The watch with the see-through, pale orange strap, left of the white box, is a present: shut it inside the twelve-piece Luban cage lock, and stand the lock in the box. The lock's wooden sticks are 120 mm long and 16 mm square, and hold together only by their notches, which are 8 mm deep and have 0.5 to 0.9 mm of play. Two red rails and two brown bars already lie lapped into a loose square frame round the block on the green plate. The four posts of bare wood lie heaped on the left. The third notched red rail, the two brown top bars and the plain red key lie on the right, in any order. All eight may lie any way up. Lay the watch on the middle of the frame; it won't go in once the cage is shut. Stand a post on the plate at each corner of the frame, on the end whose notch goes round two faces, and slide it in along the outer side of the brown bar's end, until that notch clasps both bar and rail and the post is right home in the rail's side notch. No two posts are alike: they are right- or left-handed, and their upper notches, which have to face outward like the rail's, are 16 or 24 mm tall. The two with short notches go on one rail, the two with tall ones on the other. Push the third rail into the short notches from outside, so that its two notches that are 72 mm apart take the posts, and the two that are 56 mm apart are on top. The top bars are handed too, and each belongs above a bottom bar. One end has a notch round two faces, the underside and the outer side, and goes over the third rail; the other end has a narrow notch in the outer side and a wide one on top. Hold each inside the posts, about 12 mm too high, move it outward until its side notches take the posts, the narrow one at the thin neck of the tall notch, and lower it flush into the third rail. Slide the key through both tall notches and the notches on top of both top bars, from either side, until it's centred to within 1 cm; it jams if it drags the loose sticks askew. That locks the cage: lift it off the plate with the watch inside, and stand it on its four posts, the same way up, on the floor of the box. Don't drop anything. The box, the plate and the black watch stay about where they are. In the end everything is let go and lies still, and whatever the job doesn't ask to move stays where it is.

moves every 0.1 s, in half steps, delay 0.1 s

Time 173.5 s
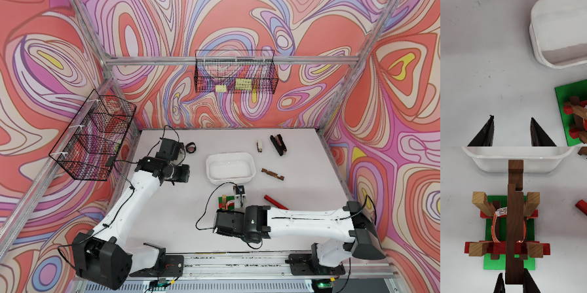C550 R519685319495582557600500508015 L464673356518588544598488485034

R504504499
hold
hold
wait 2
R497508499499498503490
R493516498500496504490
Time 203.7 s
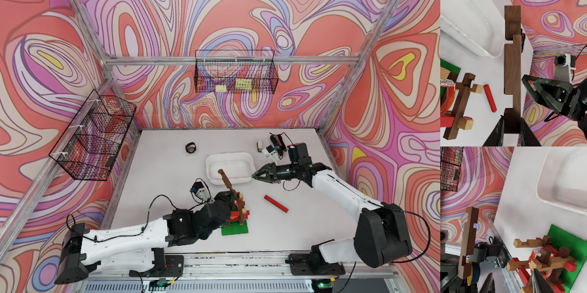C550 R535672351410542511543585532034 L511663329549544576545413521015

R561550462525496476500 L496510484494510536490
R564552461528494472500 L496514482493510539490
R556550462521494477500 L496512484493510533490
R557552459522492474500 L494514485494510534490
R563556457525492471500 L491516482493510539490
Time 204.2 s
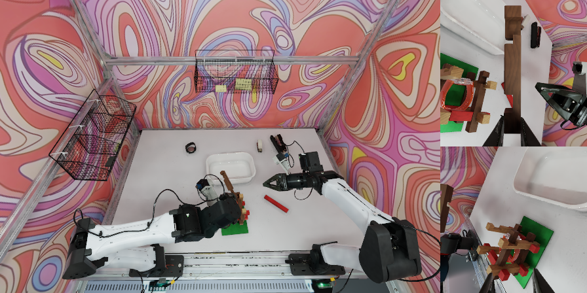C550 R547679347416551518553572545034 L512664327542556572563425521015

R554550461521494475500 L494512483496508534490
R557552457522492473500 L494514483494510536490
R559556459523488470500 L489518483494510541490
R552552461518490474500 L491514486496508534490
R553556459519488471500 L491516482494508536490
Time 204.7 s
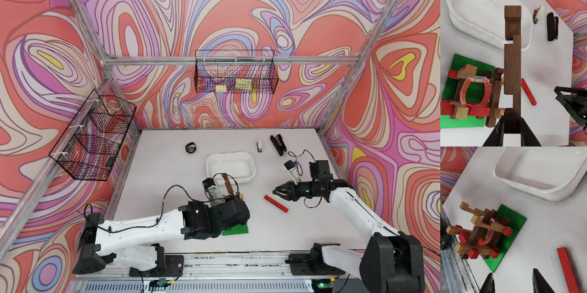C550 R558686343424559526562554557034 L512667325533566567578440519015

R558560455521486471500 L489520481494510541490
R548552458516490475500 L492514484496508534490
R550556458517486472500 L490520485494508536490
R553558459520484469500 L487524482494508541490
R544552462514488475500 L490518485496508534490
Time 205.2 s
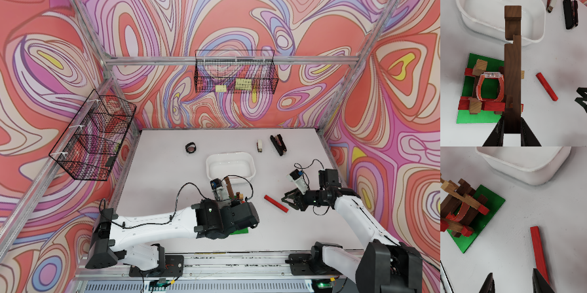C550 R569694339433566533566534567034 L513670323523574564589458517015

R543556460514486474500 L489522483496508536490
R542558463515486473500 L485524484494508536490
R534550466511488479500 L489518487496506529490
R530548472511488479500 L489522487497506531490
R528544479513488478500 L486522486497506531490
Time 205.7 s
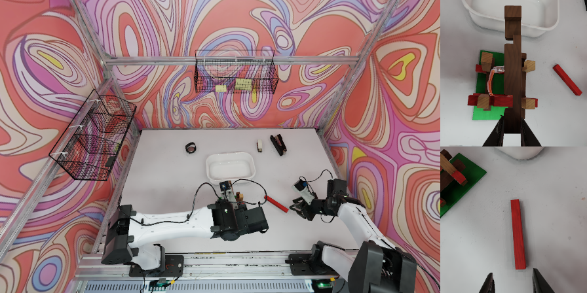C550 R579703335442572538567516572034 L514675321512579561596475513015

R524544478510492481500 L489520487498506529490
R514544480508492482500 L490524491497506527490
R506538483507492485500 L490522491498506524490
R503536484504492488500 L493520492498504522490
R501530485503494490500 L493514492498504518490
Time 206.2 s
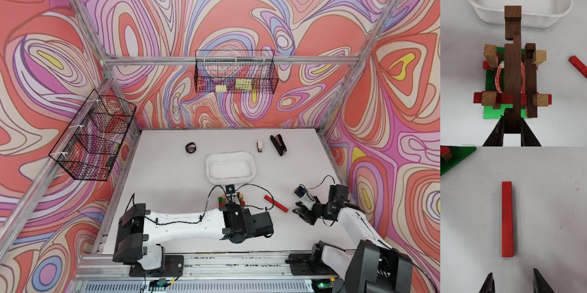C550 R583709334448575542565502576034 L514681319504581559599488510015

R494526483498494494500 L492512495497502516490
R489528481495496498500 L488512496499502513490
R485528478494496500500 L487514494499502515490
R483530477492496501500 L487518494499502515490
R485526476490496502500 L485516495499502513490
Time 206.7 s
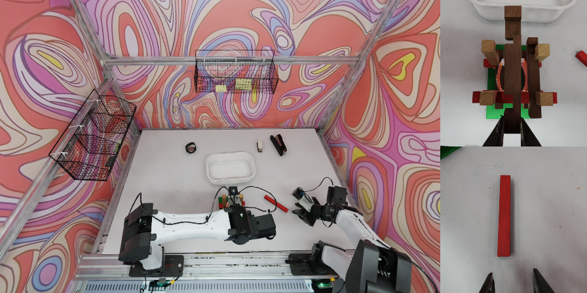C550 R583711334451575543563497577034 L515683319500581558599493509015

R488520479490498502500 L486512497499502513490
R490518478490500502500 L486508497500500511490
R490516478491500504500 L484508497500500511490
R490516478491500504500 L484506497499500509490
R489516476489500504500 L484506497499500509490
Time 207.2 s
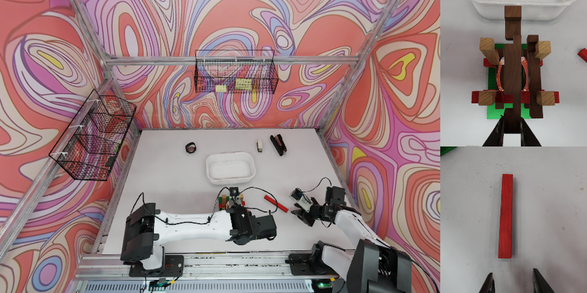C550 R582712334451576543562496578034 L515684318500582558600495508015

R490514480491500504500 L486506497499500509490
R494508485493500503500 L486506497499500509490
R496506491 L490506497500500506490
R498504494 L495502498
R499502496
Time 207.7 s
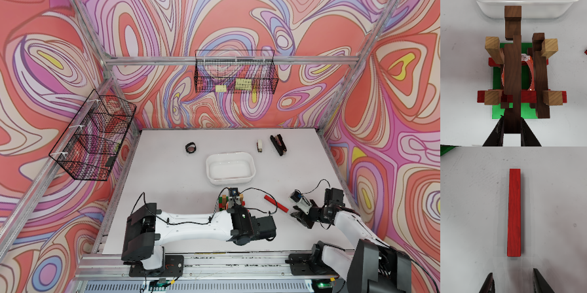C550 R581714332450576540562500578034 L513685318497582557600499508015

hold
hold
hold
R498504505502502499500 L498496505498498501490
R496508512 L493494509496498501490
R494510513 L492488514494498500490
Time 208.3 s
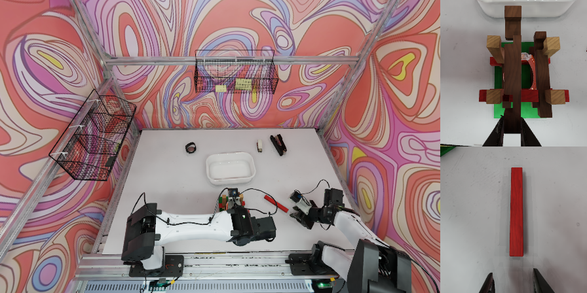C550 R581715332449577539562501578034 L513685318496582557600500507015

R496510517 L495482515489500500490
R498508518506502498500 L499474515486498497490
R498508518506502498500 L505466513485498493490
R499506520506502498500 L512470504484500491490
R498506518506502500500 L516478496483500489490
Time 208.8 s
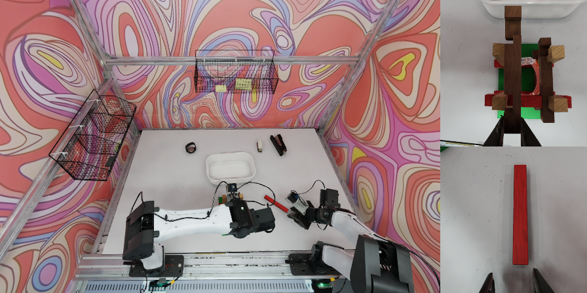C550 R579717332449577538562502578034 L511683320494585553600501509015

R498504518506502500500 L512492493486502492490
R498504518506502500500 L510500492489500493490
R498502518506502498500 L506504493492500496490
R499504515506502498500 L506502498494500496490
R499506513 L506502500
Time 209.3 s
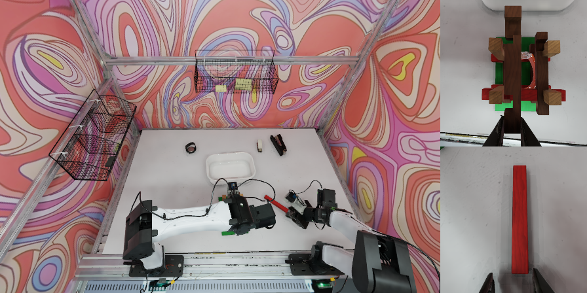C550 R578719333449577539562502578034 L512682319496588548600500509015

R498506511 L506500500
R498504511504500499500 L504500500
R500500513 L504500500
R502498512 L504500500
R502496512 L505500502
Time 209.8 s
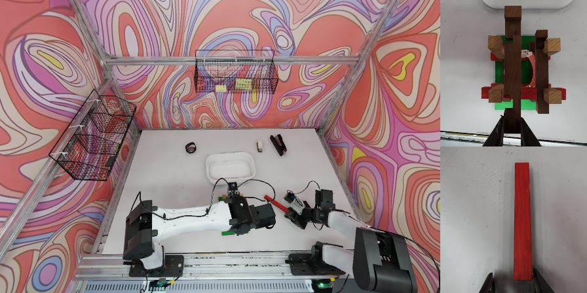C550 R577721333449577538562502578034 L513682319496588547600499509015

R502496510 L505498502
R501496508 L503498503
R502498506 L504498500
R501498504 L503498501
hold
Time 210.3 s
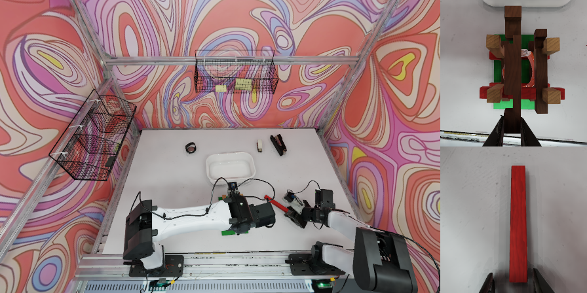C550 R577720334450577540562501578034 L513682319497589546600499509015

hold
hold
hold
R501500502500500500467 L503508501
R501500502500500500467 L505518502501498497490
R501500502500500500487 L503526503
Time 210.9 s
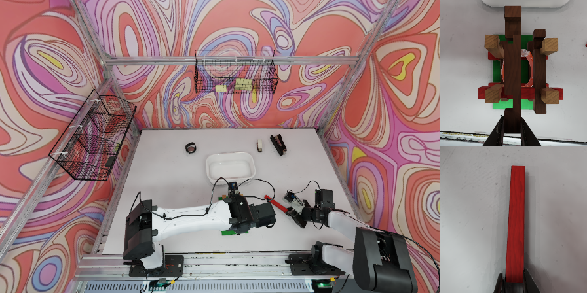C550 R577720335450577540562500578015 L514683319498589546600498509015

R500500500500500500486 L501534502499496498490
R500500500500500500486 L499534503
L498532501500496500490
L500524500
L500518500
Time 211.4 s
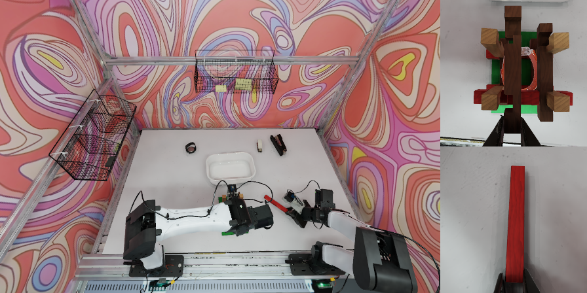C550 R577720335450577540562500578015 L513688319498589546600498509015

L500518500
L497520499
L497518499
L496518500
L496518500
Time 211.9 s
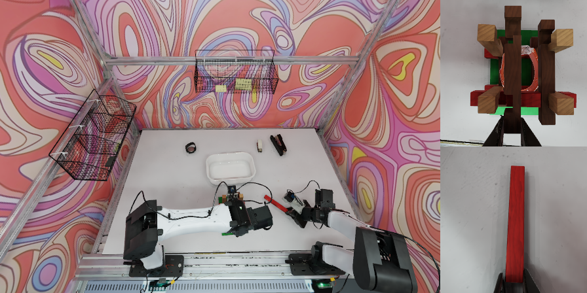C550 R577720335450577540562500578015 L513690319498589546600497509015

L493514503
L494508507
L491506505
L493504503
L491504499
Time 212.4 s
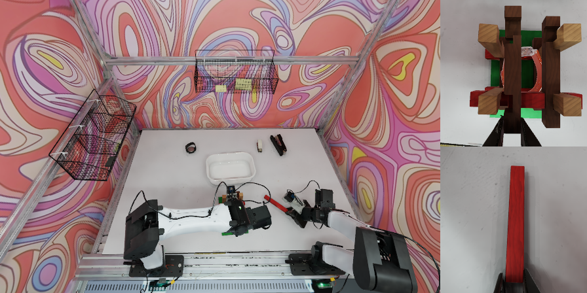C550 R577720335450577540562500578015 L512692320497589546599497511015

L494502500
L494500500
L496498500
L496498500
L496498500
L496498500
L498496501
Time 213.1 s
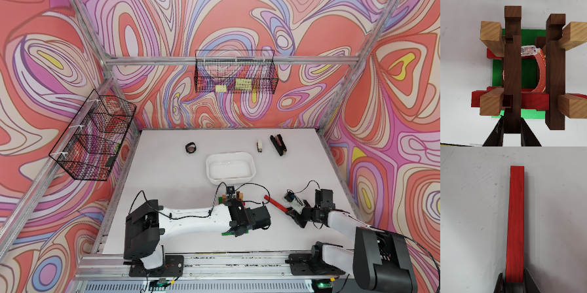C550 R577720335450577540562500578015 L512692320496589546599498511015

L500494500
L500496500
hold
hold
hold
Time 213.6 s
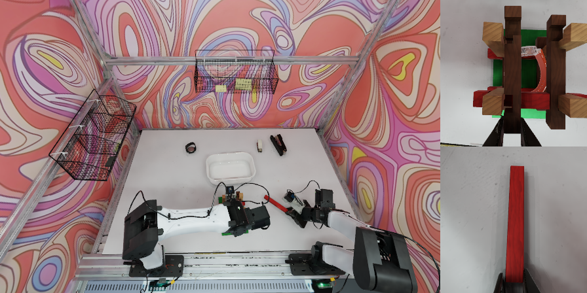C550 R577720335450577540562500578015 L511692320497589546599498511015

hold
L501500497
L502498495
L500498494
L497498497
L493498498
L491498499
L493500498
L495502498
L497502497
L497502497
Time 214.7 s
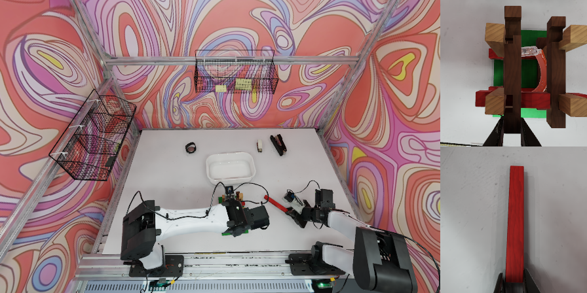C550 R577720335450577540562500578015 L511692320497589546599497511015

L497502497
L496502500
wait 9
L502500499
L503500501
L505500502
L505500502
L505500502
L503500501
L501500502
L498500501
hold
hold
hold
hold
L502500499
L504500500
L506500500
L506500500
L504500500
L501500502
L499500503
L497500503
hold
hold
hold
hold
L503500501
L504500500
L507500502
L509500501
L507500502
L505500502
L501500502
hold
hold
hold
hold
hold
L496500500497500499490
L490500495
L492500496
L499502496
L503508497
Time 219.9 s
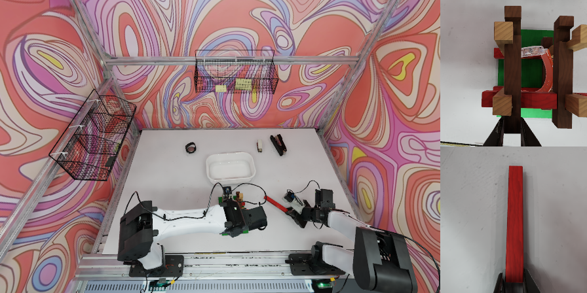C550 R577720335450577540562500578015 L509692319497589546599498511015

L503514497
L503518497
L503520497
L505518496
L503516497496500500490
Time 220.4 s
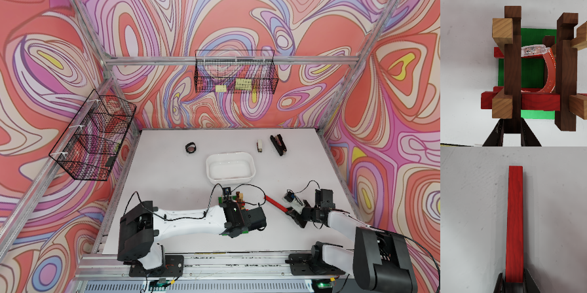C550 R577720335450577540562500578015 L509693319497589546599497511015

L503512497
L503510497
L503508497
L503508497
L503508497
L503508497
L503508497
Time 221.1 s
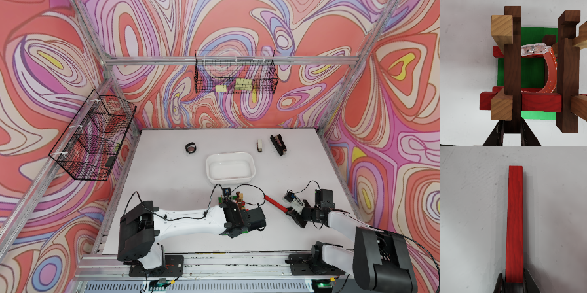C550 R577720335450577540562500578015 L509694319498589545599497511015

L503506497
L502506499
hold
hold
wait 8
R500494494496500501490 L499500498498500501520
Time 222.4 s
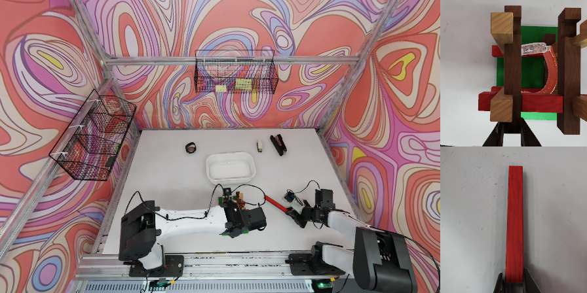C550 R577720335450577540562500578015 L509695319497589545599497511015

R500488487492500501490 L499500498498500501520
R498474488494498500490 L496488491500502504516
R499464492 L491468488
R496454501504492499490 L503446484506510500500
R494450507506486498490 L515430484509516495500
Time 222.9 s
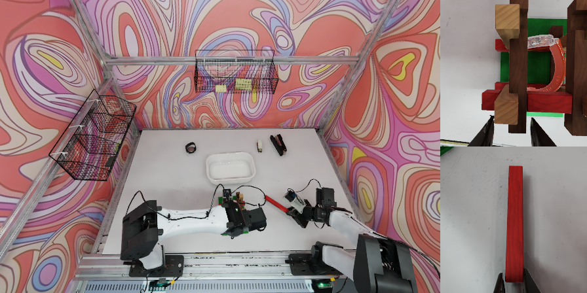C550 R577717334449577538562503578015 L508695317495591542599501511034

R487460505503478497490 L514428492512528491500
R480470503501470497490 L503432503513534489500
R472482500499464498490 L493438511515542488500
R470486499497460499490 L490448512515548488500
R467482502501458502490 L490458514515554488500
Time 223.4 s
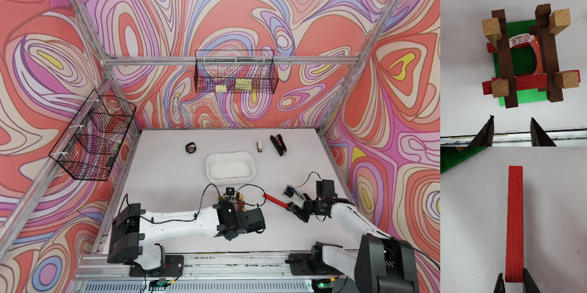C550 R575711336447579531551500586015 L509687315506590544600497492034

R465478504501458504490 L492460518517556487500
R464476507501458504490 L494462519516558485500
R463474505500458504490 L496462518518558485500
R463470510500458506490 L498466518517560483500
R463468510498458507490 L499468515517560483500
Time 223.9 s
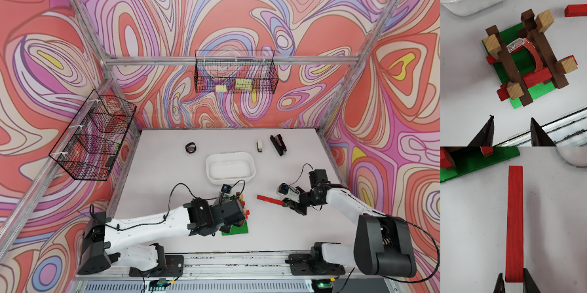C550 R570707339442580518529500596015 L503683317523588542592495462034

R463466510498460507490 L500470513519562482500
R465464509496460508490 L504472511518562480500
R465464509496464508490 L504474509520564480500
R465464509497466510490 L505476509519564478500
R463468510497470510490 L507476506522564479500
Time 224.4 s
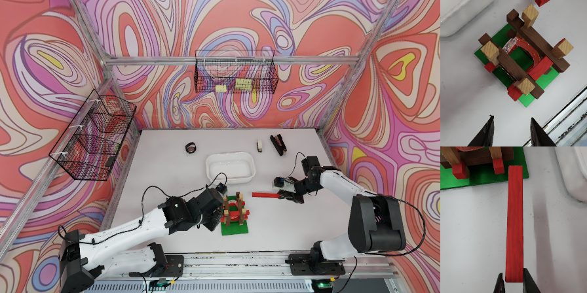C550 R565701345439579505506499600015 L497683320540585535575491434034

R461470510497474510490 L507478506522562479500
R460478502495480508490 L508480505524560478500
R460484491494486507490 L508482505524558478500
R470490483494492507490 L508486505524558478500
R482492486494496507490 L510486505524556478500
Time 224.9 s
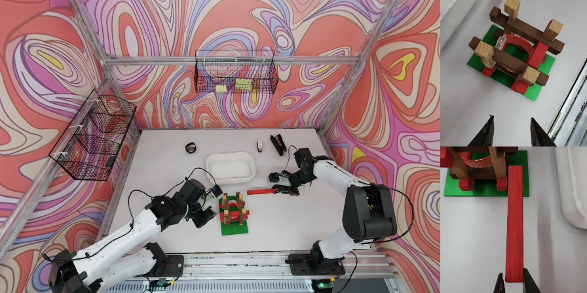C550 R559698349438578498493497600015 L493685321554581524552490415034

R490492491494498507490 L510488505525554480500
R492492490494500507490 L514492503525552480500
R491492493494500507490 L515498505525548480500
R491494493494500507490 L517500506523546481500
R493494494495500504490 L521500511523540483500
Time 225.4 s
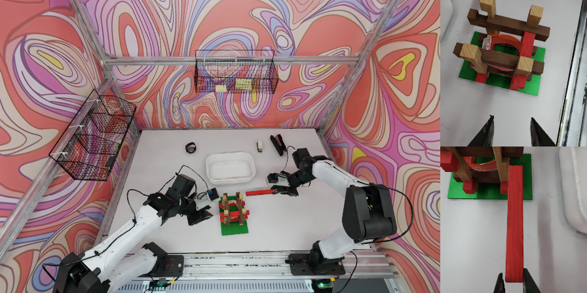C550 R558697348437578496492498600015 L491689322564576511527491404034

R494496496 L525498514522532483500
R497498499 L522496513520524486500
L521494509517516487500
L522492507513512489500
L523494504511510489500
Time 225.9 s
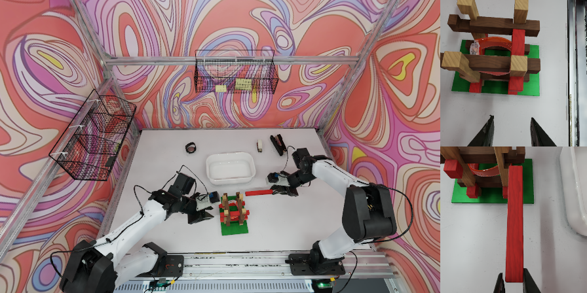C550 R557697347436577495492500600015 L492693323567574504513494401034

L522496502509508490500
L522496500510508492500
L520492501510508492500
L518488504510506492500
L515486507510504492500
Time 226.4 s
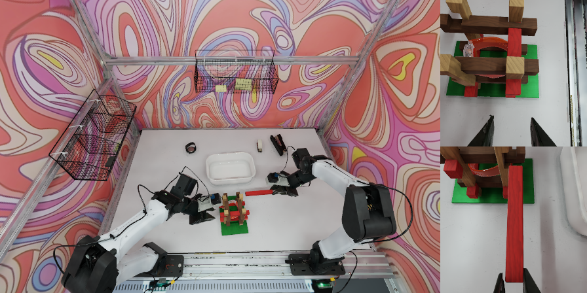C550 R557697347436577495492500600015 L494695322568574503510494401034

L515484505510504492500
L513484506510504492500
L513484506510504492500
L510486505508502493500
L508488504506502493500
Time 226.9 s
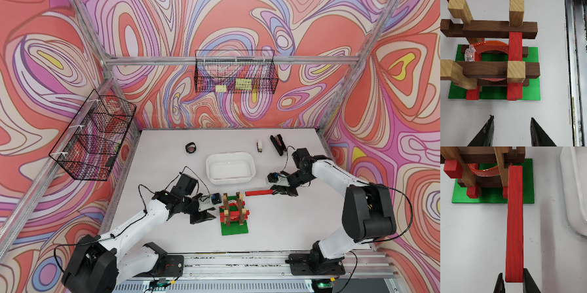C550 R557697347436577495492500600015 L495694323569573503509496401034

L504492500
L502494499
hold
hold
hold
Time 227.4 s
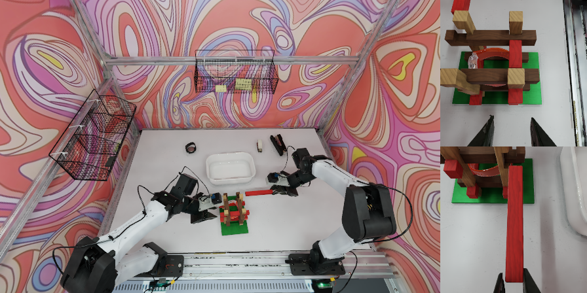C550 R557697347436577495492500600015 L496693323571571505508498400034

hold
R491500499 L505504502502498499500
R483502500502502499490 L512506504504498499500
R475502497 L516508503
R474502495 L515506505506496500500
R484500491 L512508510504494500500
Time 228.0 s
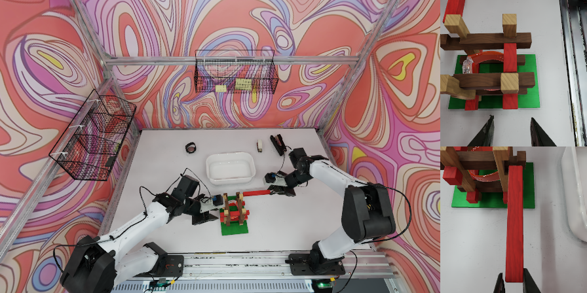C550 R554697347436577494491500600015 L498693322572570504506499400034

R492498490502502499490 L511512513503494503500
R501494491 L510512515503494503500
R502494489 L512516515501494504500
R503494490 L509520512500492504500
R503496490 L508522510500494504500
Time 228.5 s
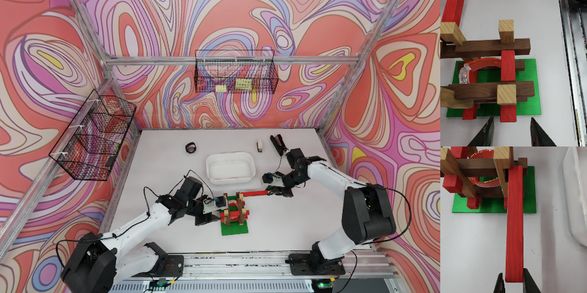C550 R552696346436576494491501600015 L500695322572569504505501400034

R503498490 L506520511500494504500
R503500490 L504516511500494504500
R503500490 L502512512500494504500
R504498494 L500510511500494504500
L497510510500494504500
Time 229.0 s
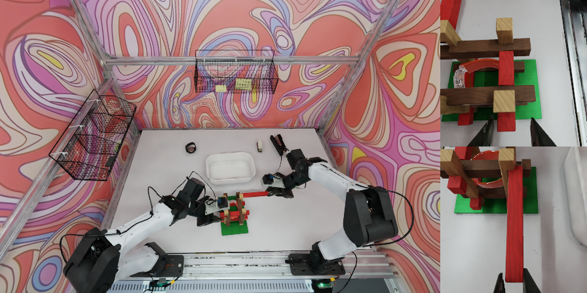C550 R552696345436577494492501600015 L502696322572569504505500400034

L497510510500494504500
L497510510500494504500
L498508507500494504500
L498506505
hold
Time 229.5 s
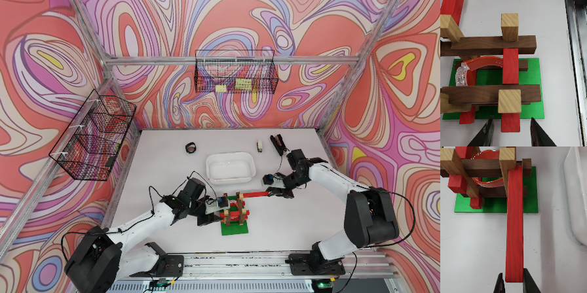C550 R552696345436577495492500600015 L502697323571570505507500400034

hold
hold
hold
L500500500500500500467
R500498500 L500500500500500500467
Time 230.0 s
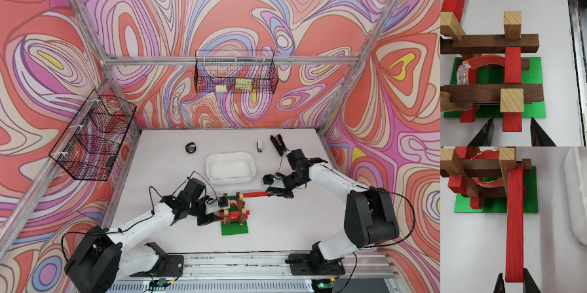C550 R552696345436577495492500600015 L502698323571571506508500400024

L500500500500500500486
L500500500500500500486
R496498500 L500500500500500500486
R492500501
R489498500
R485498499
R484500497
R484500497
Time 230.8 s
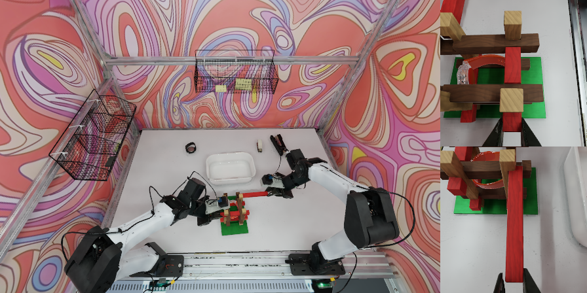C550 R551696345436577495492500600015 L502698323571571506508500400015

R489500498
R494500500
R496500500
R496500500
R496500500
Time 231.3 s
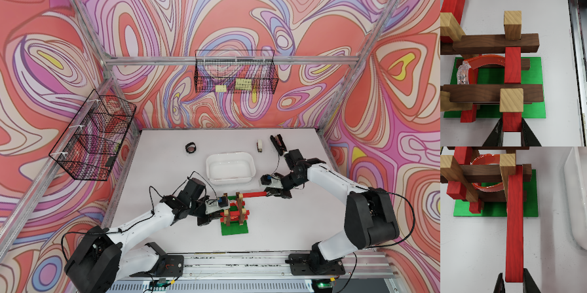C550 R550696345436577495492500600015 L502698323571571506508500400015

hold
hold
hold
hold
R490500502
R479500501500502500490
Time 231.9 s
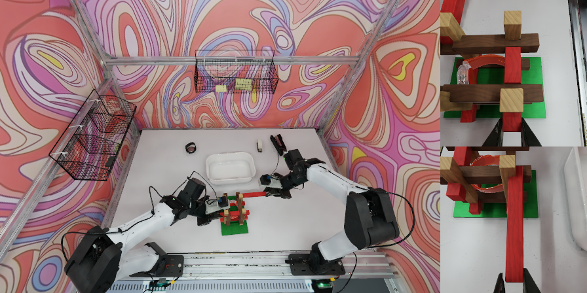C550 R549696345436577495492500600015 L502698323571571506508500400016

R473500502
R471500502
R473500502
R474500504
R480500503
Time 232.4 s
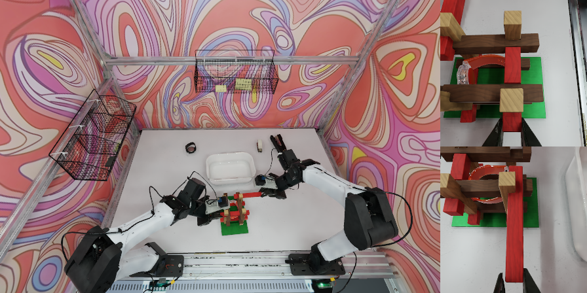C550 R544696344436577495491500600015 L502698323571571506508500400016

R484500504
R484500504
R484500502
R485500501
R487500500500498500490
